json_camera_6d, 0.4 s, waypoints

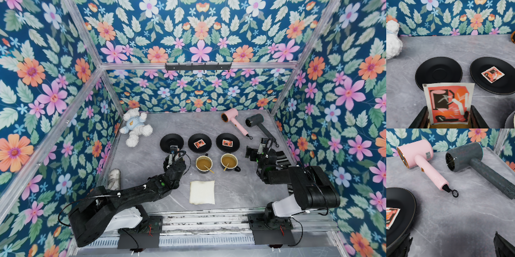R 375 119 935, 8 -44 89, 99 10 -3, 96. L -95 142 827, -3 -52 85, 100 -1 3, 45. Camera 876, 0 -64 -77
{"right": {"position": [0.375, 0.119, 0.935], "rotation": [0.078, -0.892, -0.446, 0.994, 0.104, -0.035], "gripper": 0.096}, "left": {"position": [-0.095, 0.142, 0.827], "rotation": [0.010, -0.852, -0.523, 1.000, -0.007, 0.030], "gripper": 0.045}}

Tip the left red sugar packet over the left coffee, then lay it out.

{"right": {"position": [0.375, 0.119, 0.935], "rotation": [0.078, -0.892, -0.446, 0.994, 0.104, -0.035], "gripper": 0.096}, "left": {"position": [-0.095, 0.141, 0.828], "rotation": [0.002, -0.857, -0.516, 1.000, -0.011, 0.021], "gripper": 0.040}}
